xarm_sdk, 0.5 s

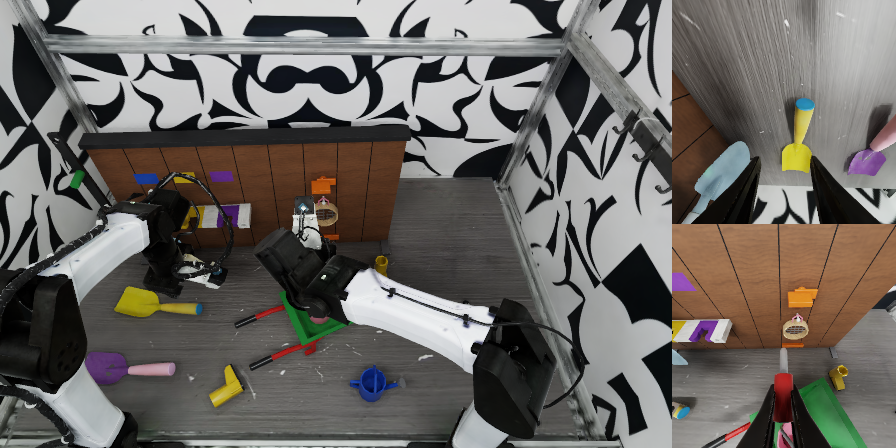R 339 -16 238, 86 3 -51, 4 -100 0, 16. L 330 268 99, 9 7 -99, -99 14 -8, 54. Camera -127 -58 870, 63 -2 -78, 0 -100 2
right.set_servo_cartesian([338.7, -16.5, 238.1, 179.6, -59.5, 2.7])
right.set_gripper_position(145)
left.set_servo_cartesian([329.6, 268.0, 98.7, -175.3, 4.7, -97.9])
left.set_gripper_position(480)

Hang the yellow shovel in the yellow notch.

right.set_servo_cartesian([338.7, -16.3, 238.0, 179.6, -59.5, 2.6])
right.set_gripper_position(18)
left.set_servo_cartesian([311.4, 269.9, 69.0, -180.4, 4.8, -99.4])
left.set_gripper_position(483)
